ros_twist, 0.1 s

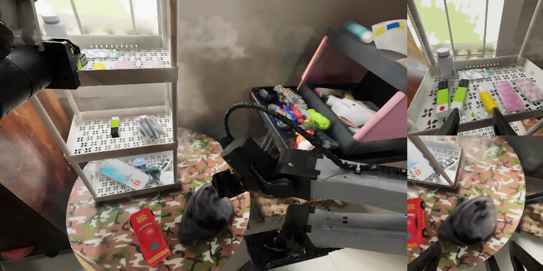R 185 -186 251, 54 14 -83, 24 -97 -1, 80. L 287 144 576, 97 -11 -19, -12 -99 0, 40. Camera -89 -7 745, 66 -22 -72, -21 -97 10

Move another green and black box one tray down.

right_twist: {linear: {x: 0.000, y: 0.000, z: 0.000}, angular: {x: 0.00, y: 0.00, z: 0.00}}
right_gripper: {position: 0.080}
left_twist: {linear: {x: 0.117, y: 0.069, z: 0.015}, angular: {x: -0.02, y: 0.52, z: 0.13}}
left_gripper: {position: 0.041}
